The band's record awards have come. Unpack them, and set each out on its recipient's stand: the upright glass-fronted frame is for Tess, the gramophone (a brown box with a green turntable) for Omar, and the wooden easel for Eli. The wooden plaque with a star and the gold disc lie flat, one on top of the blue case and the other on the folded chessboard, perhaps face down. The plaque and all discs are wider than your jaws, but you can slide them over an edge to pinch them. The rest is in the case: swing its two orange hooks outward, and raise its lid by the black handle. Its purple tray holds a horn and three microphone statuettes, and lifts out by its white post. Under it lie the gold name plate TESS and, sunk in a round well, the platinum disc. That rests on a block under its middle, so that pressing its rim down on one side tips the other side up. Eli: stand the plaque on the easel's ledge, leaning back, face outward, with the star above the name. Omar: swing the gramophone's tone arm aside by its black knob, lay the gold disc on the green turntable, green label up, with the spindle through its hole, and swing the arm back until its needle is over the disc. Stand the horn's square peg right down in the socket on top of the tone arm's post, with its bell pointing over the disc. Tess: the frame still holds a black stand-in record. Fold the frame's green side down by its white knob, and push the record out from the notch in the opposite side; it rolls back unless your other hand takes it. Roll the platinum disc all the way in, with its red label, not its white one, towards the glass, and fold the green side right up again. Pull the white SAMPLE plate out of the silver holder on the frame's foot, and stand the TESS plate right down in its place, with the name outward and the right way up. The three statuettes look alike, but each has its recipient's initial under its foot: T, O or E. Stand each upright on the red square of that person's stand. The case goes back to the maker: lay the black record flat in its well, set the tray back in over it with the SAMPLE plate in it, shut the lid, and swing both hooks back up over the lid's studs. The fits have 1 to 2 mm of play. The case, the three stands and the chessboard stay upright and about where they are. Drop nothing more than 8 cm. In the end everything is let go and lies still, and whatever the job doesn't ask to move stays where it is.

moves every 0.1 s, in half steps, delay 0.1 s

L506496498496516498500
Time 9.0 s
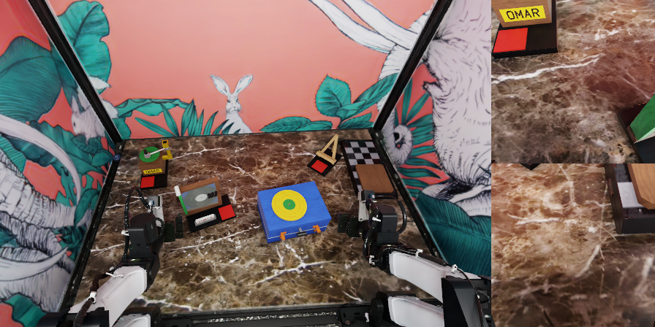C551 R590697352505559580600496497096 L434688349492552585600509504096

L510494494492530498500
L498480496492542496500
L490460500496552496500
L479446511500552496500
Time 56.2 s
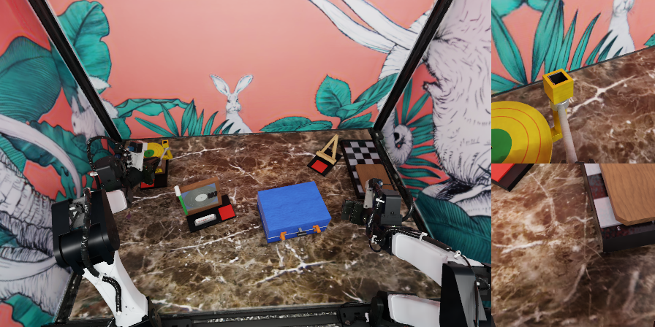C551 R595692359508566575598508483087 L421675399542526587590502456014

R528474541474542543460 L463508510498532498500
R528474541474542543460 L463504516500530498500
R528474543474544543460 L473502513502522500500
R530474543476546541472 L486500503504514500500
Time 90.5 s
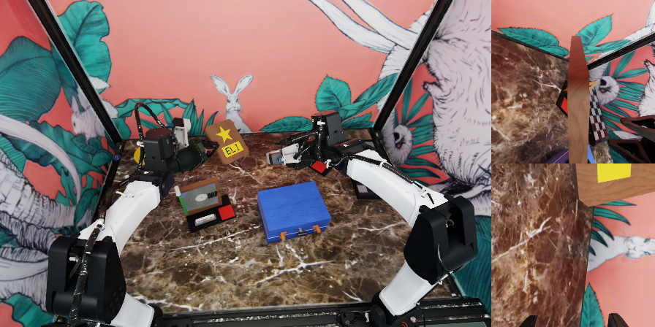C551 R528651385434558548480425563040 L481641382569527567557423473008

R554562464424482509500 L568530499531546531494
R552554464425486517500 L566528501531548527494
R550548464425488521500 L566526501533548526494
R548544468427490527500 L566528499535548524494
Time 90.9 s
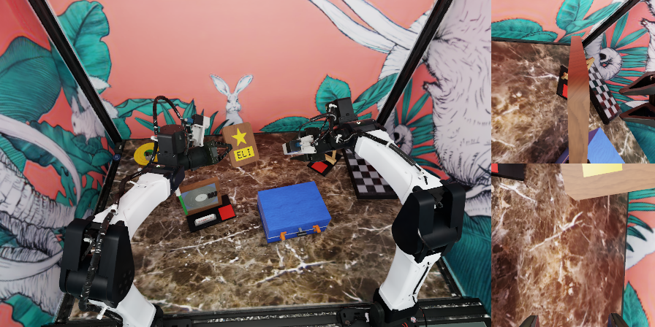C551 R538654386430565529481444580040 L490644383578528556559437449008

R545540470429492531500 L566530497535548524494
R543538470430496535500 L568530495535548522494
R541532472432500539500 L566530497535548518494
R543530476436504543500 L566532497537548516494
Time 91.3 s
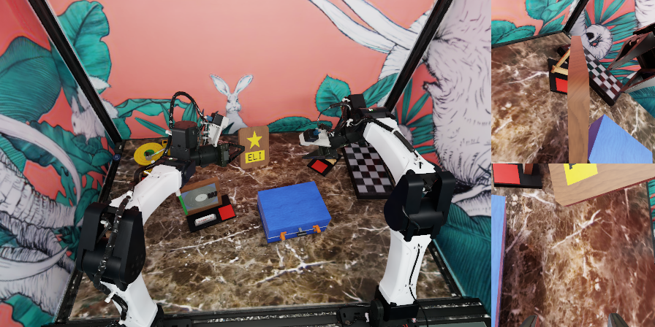C551 R548656388423562514487462592040 L500647384586528543551454427008

R545528484440506545500 L566536497535548514494
R545526488446508544500 L568536495538548512494
R540526492450510542500 L568534493538548510494
R509514478465504530500 L566534491538548508494
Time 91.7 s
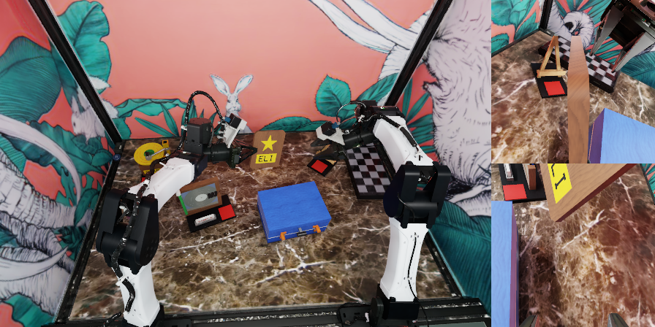C551 R557660390414551509497478597040 L509651386592526530537474411008

R481502469477496521500 L562534491536548506494
R471498469483494515500 L543530490524536505494
R473502469481494513500 L539532490520532503494
R481502471481496511500 L535530490516528501494
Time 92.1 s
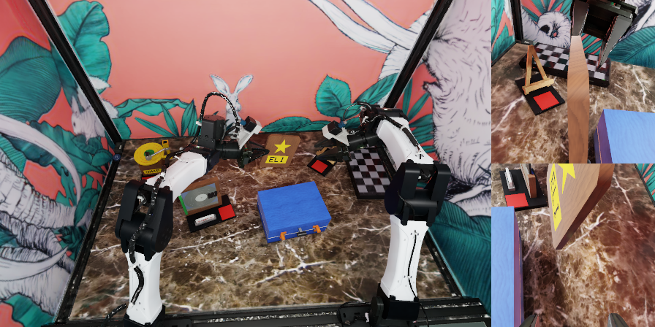C551 R558660390412546508499482598040 L518653387595524518520493402008

R487498475481498511500 L536528492516528501494
R489498475481498511500 L535532490512526501494
R489498475481498511500 L525528489504520500494
R489500477484498509500 L520526491502518500494
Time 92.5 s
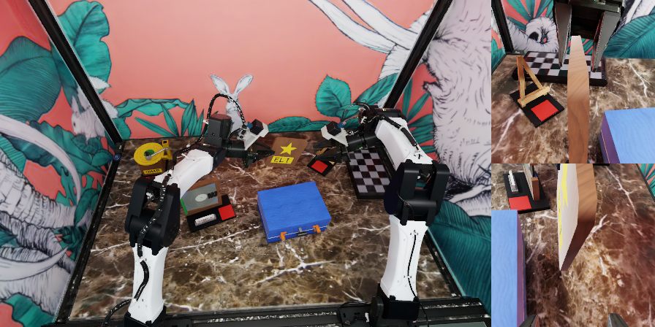C551 R558660389411545506499483599040 L523655387597523511510505401008

R493504484488500507500 L518524495502516500494
R494506490490500504500 L520522497502514500494
R496506494 L522526495502514500494
L522528495502514500494
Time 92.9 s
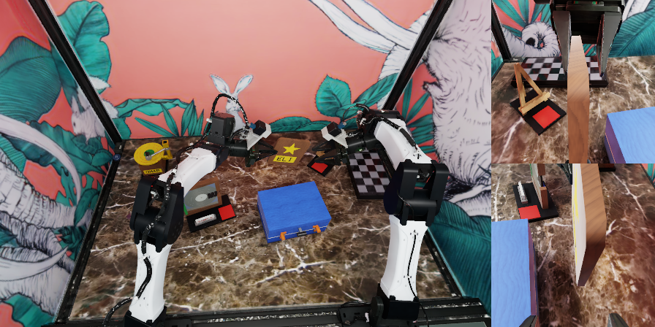C551 R556660386409542503499489599040 L525655388597522509506511401008

L518528495498514502494
L510526494496512502494
L506524492492510502494
L504524490490508502494
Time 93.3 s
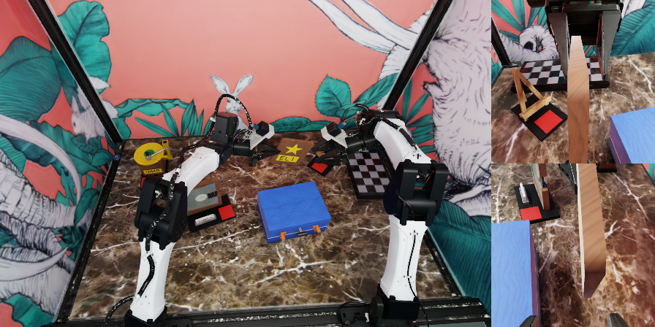C551 R556660386409542503498490599040 L527655389597522507503515401008

L504524490490508502494
L504524490490508502494
L504522492490506502494
L502518492492504500494
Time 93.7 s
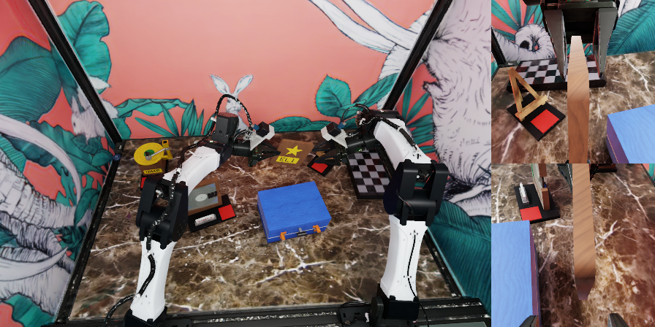C551 R556660386409542503498490599040 L527657388597522504501513401008

L502508494
hold
hold
hold
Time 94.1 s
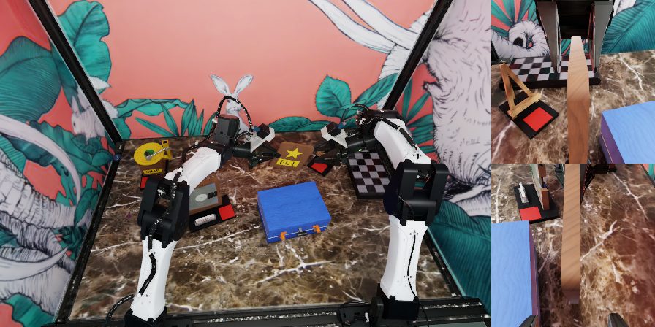C551 R556660386409542503499490599040 L528658388597522502500511401008

hold
hold
hold
hold
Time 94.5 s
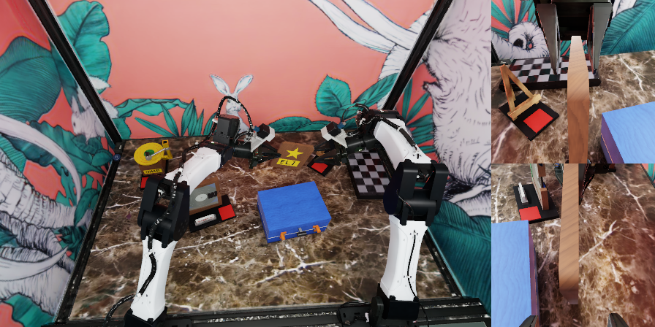C551 R556660386409542503499490599040 L528658388598522502500511401008

hold
hold
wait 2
R490508504502502502500
R478516507502502504500 L498496502
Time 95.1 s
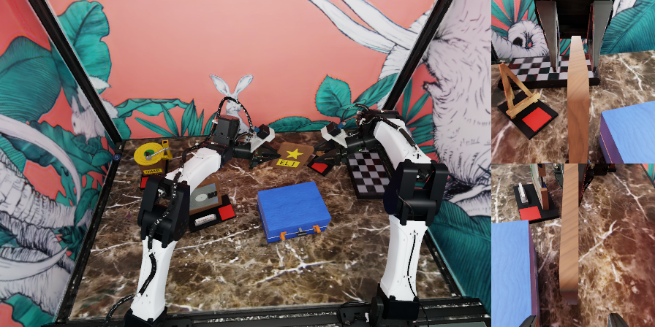C551 R556661386409542503499490599040 L528659388598522502500510401008

R478512509
R474502509
R476496507504502502500
R478496503
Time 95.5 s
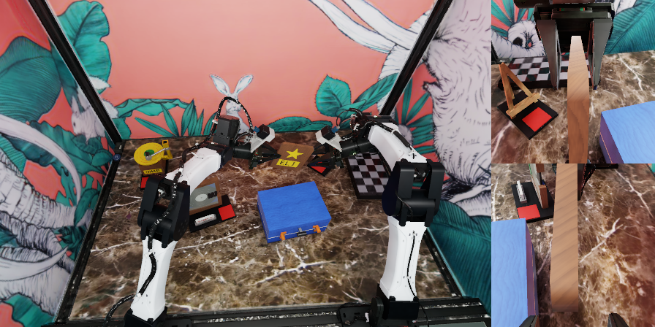C551 R553665386409542503499492600040 L528659388598522502500510401008

R480494505
R482494505
R482494505
R482494503
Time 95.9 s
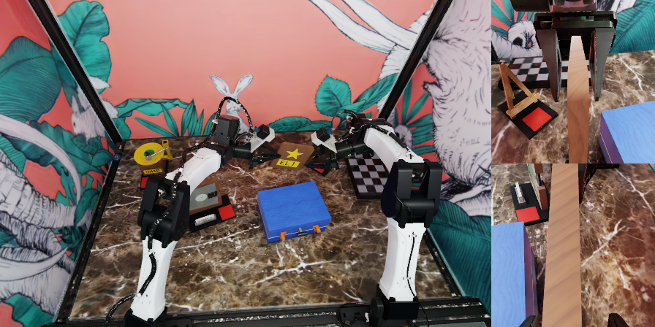C551 R550666386409542503500493600040 L528659388598522502500510401008

R486492503
R490490502
R492488502506498502500
R494488500 L500496500
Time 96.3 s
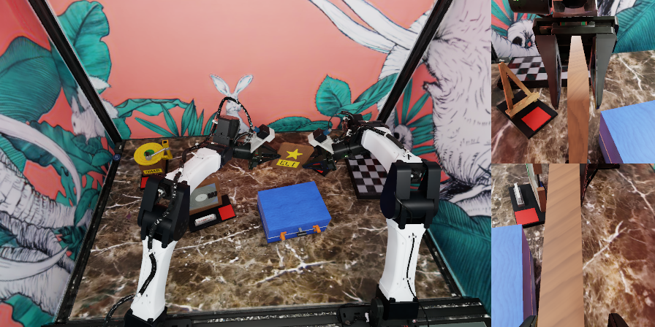C551 R548667386409542503500493600040 L528659387597522502500510400008

R494488500 L500496500
R494488502 L500496500
R496488502 L500496500
R496488502 L500496500
R498488502 L502496500
R498488502 L500496500
R498488502 L500496500
R498488502 L500496502
R498488502
R498488502
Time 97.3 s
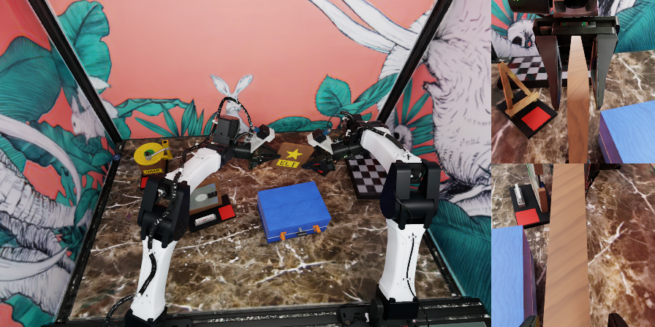C551 R547667386409542503500492600040 L528659387597522502500510400008

R498490502
R500494502
hold
hold
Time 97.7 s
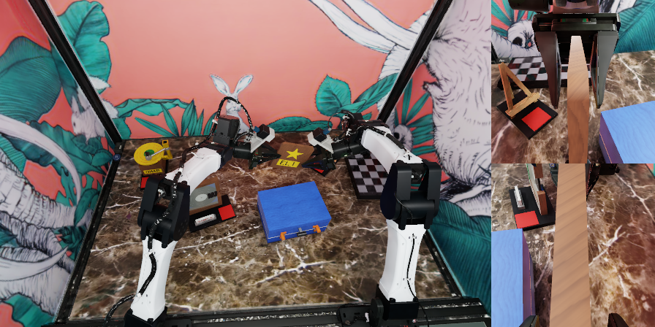C551 R547666386409541503499491600040 L528659388598522502500510401008

hold
hold
hold
R500502500498500500460
R500502500498500500460
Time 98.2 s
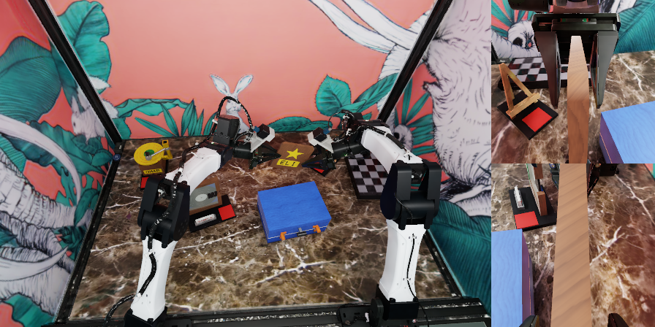C551 R547665386409541503499490600029 L528658388598522502500510401008

R500502500498500500482
R500504500498500500493
R500504500498500500493
R500504500498500500493
R500504498 L500502500500500500514
R500504498 L500502500500500502512
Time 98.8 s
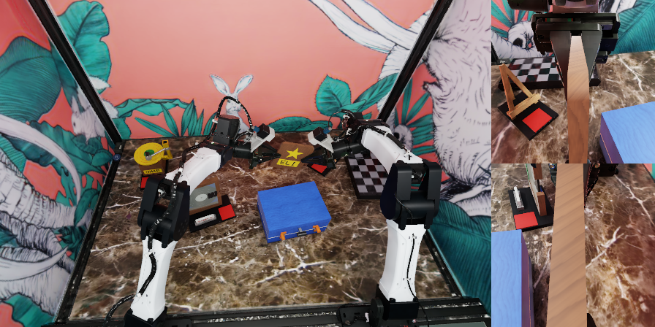C551 R547665386409541503499490599008 L528658388598522502500511401009

R500504498 L500502500500500502510
R500504500
R500504500 L498508498
R500504500 L498510498
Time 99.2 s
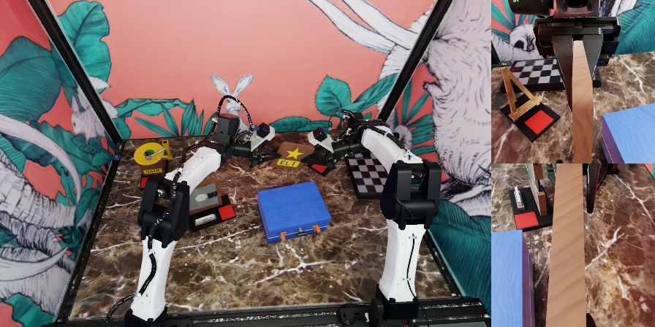C551 R547665386409541503499490600008 L528657388598522502500512401019

R500504500 L472498497
L444484493498498500500
L432476491
L436480495
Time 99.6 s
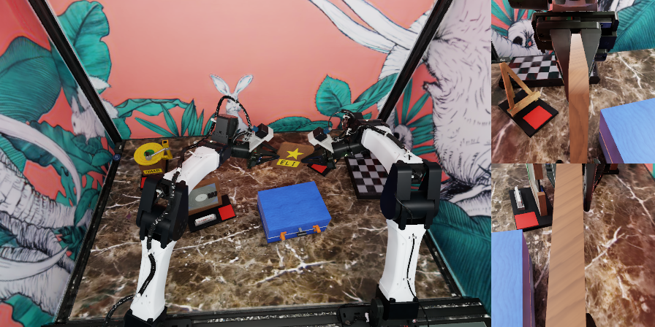C551 R547665386409541503499490600008 L525657388597523503500511401019

L454494498
R523514517492512498493 L480512493
R547524532486522493493 L492518490494506500500
R548526534486524493493 L499516488494504500500
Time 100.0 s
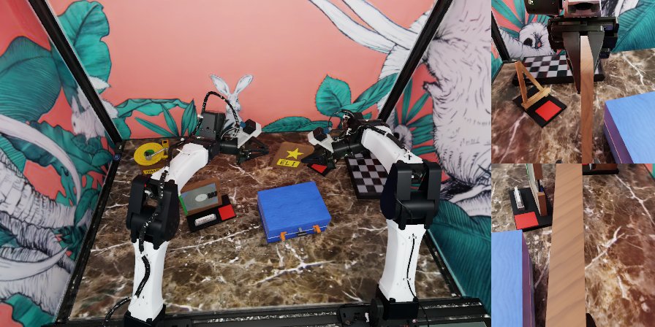C551 R547665386409541504500491600008 L518654389597522505502513401019

R566532547482530491493 L498514492494504500500
R574540555480534491493 L498512492494504500500
R558538547482528491493 L498512492494504500500
R562536547482530491493 L498512494
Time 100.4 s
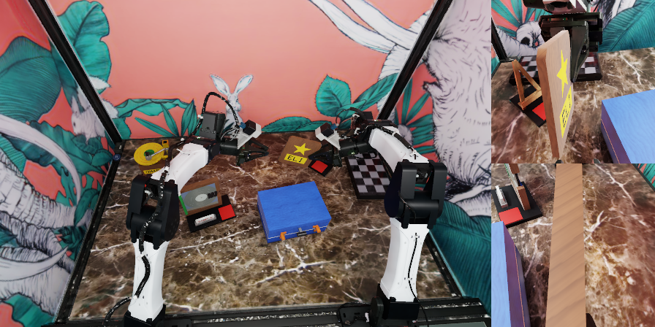C551 R555667392410542512513498599008 L518654388597522504501512401019

R566530549480532489493 L498510498
R578526556480538489493 L498510500
R589530560479542487493 L500510502
R591534558474542489493 L500510502
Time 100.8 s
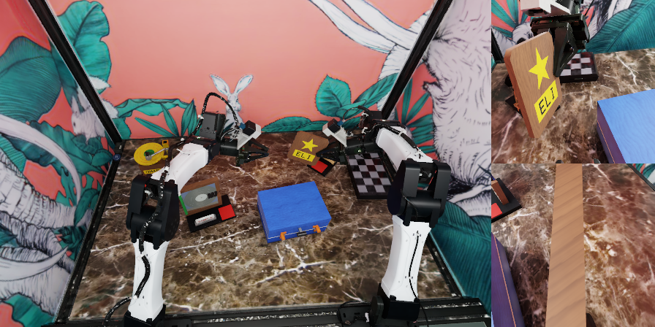C551 R564669397414546521527507596008 L518654387598522502499511401019

R589536560474542489493 L500510504
R588538556474542489493 L500510502
R584538548472540489493 L498510504
R566530537478532491493 L500508502
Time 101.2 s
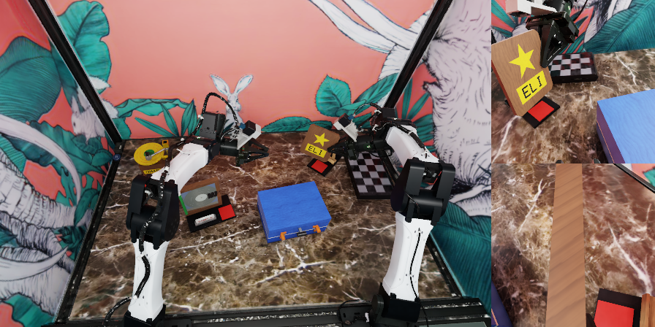C551 R576672404420552531544516588008 L518654387598522502499511401019

R559528533482528491493 L500508502
R553526528484526491493 L500504502
R551526528486524493493
R549524526486522493493
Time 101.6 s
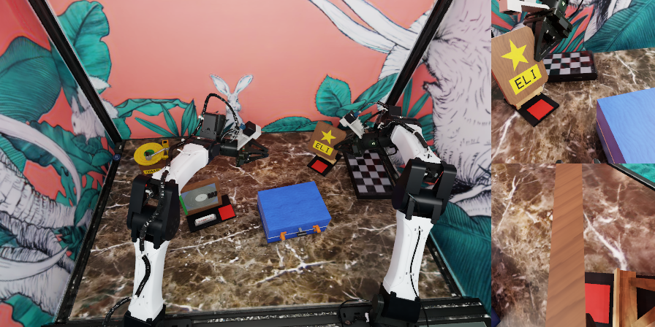C551 R582674408425556536555521581008 L518655387597522502499511401019

R543524522488518493493
R537526518492514494493
R531528515494512494493
R529530515496510496493
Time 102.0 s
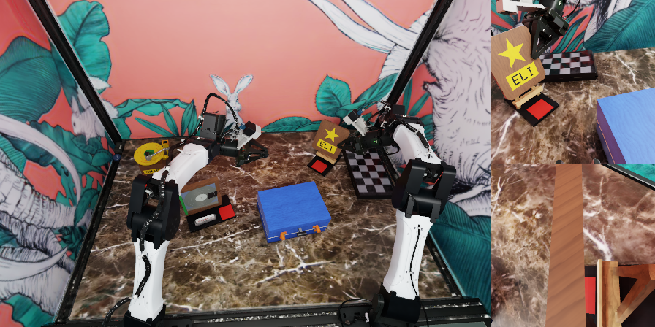C551 R586675410428558538559523577008 L518655387597522502499511401019

R531532519498510496493
R533532522498510496493
R531526521500510494493
R527518519502508494493
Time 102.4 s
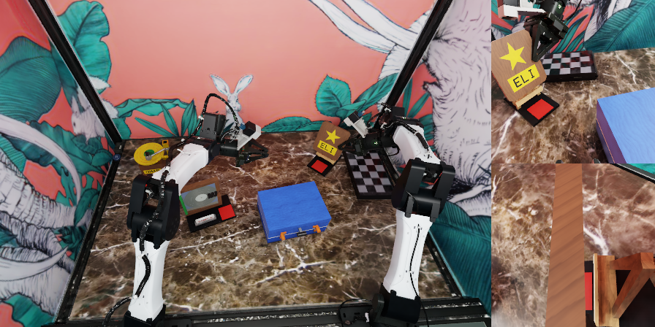C551 R587678411428559538561525575008 L518655387597522502499511401019

R523512517504506494493
R523512515502506494493
R521512515502506494493
R521512515502506494493
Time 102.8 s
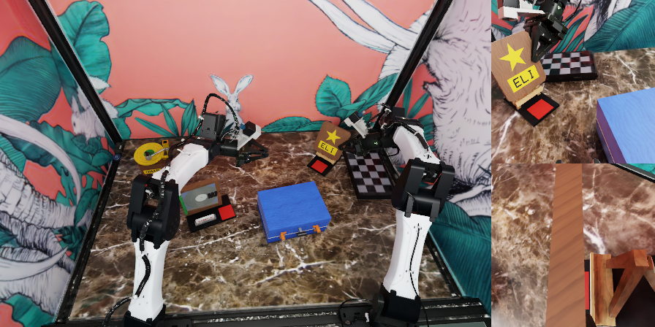C551 R588678412429559538561525575008 L518655387597522502499511401019

R520512511502506494493
R514510509
R508506504
R500504500
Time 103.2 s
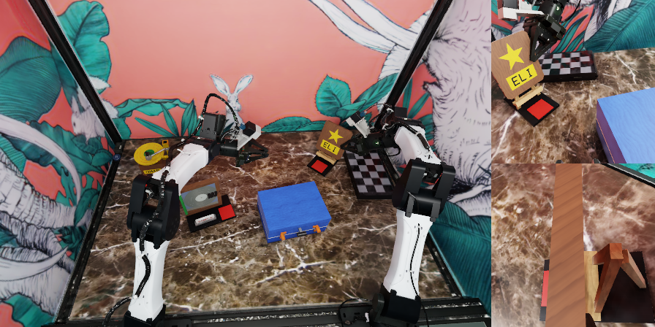C551 R591679413431560541564522574008 L518655387597522502499511401019

R498504498
R498504498
R496504496
R496504496
R496504496
R498502498
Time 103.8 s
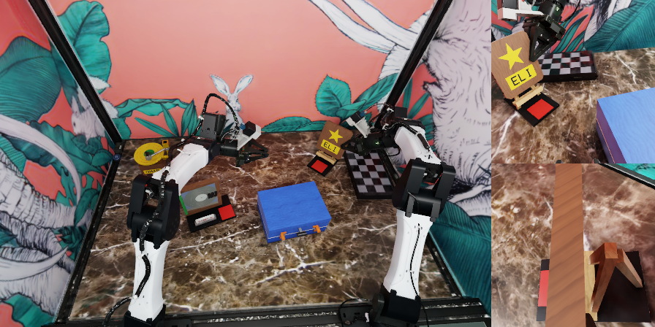C551 R591679414432560542564522574008 L518655387597522502499511401019

hold
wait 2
R504510508498500502493
R507520516496500504493
R507516516
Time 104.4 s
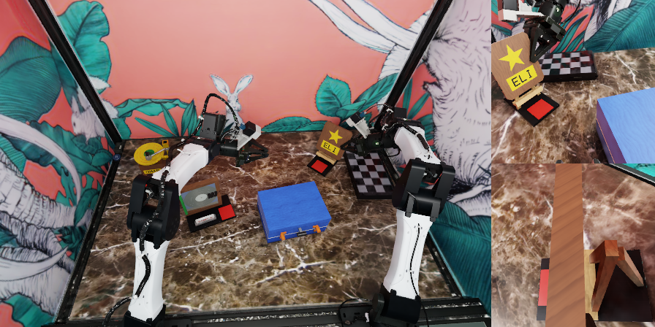C551 R591681414432560541564523573008 L518655387597522502499511401019

R500504508502498502493
R490484500506498500493
R488480499510498500493
R486484497510498500493
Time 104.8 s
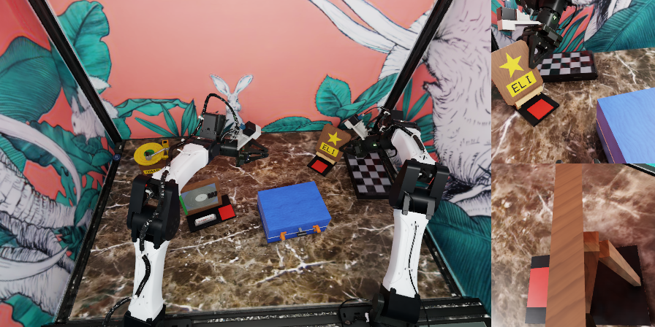C551 R591685415431561540564525573008 L518655387597522502499511401019

R494484498508500498493
R496490500
R498496500502500498493
R500500500
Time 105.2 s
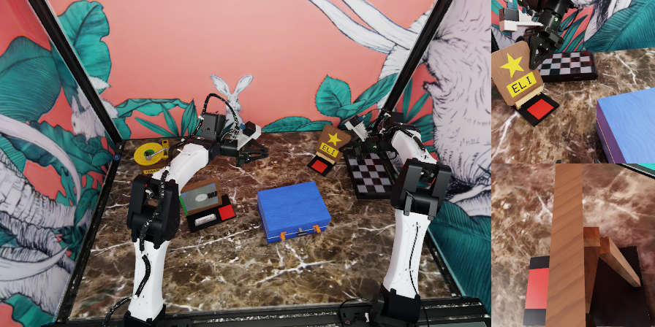C551 R591685415431559542564523573008 L518655387597522502499511401019

R502506500498500498493
R500506500
R500506500
R500504500
R500506500
R500506500
R500504500
R500504500
R500504500
R500504500
